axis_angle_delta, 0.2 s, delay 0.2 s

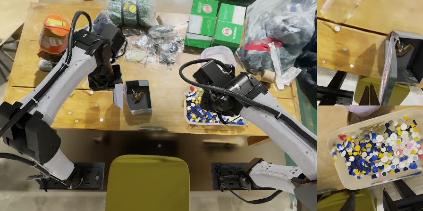R 230 -176 160, 26 -8 -96, -29 -96 0, 36. L 293 173 143, -2 4 -100, 21 -98 -4, 0. Camera -6 6 851, 32 0 -95, 0 -100 0

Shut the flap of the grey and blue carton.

right position: 0.0 0.0 0.0; rotation: -0.46 0.87 0.14 0.1; gripper: 3.6
left position: 1.5 -9.4 -1.4; rotation: -0.47 -0.19 0.86 3.0
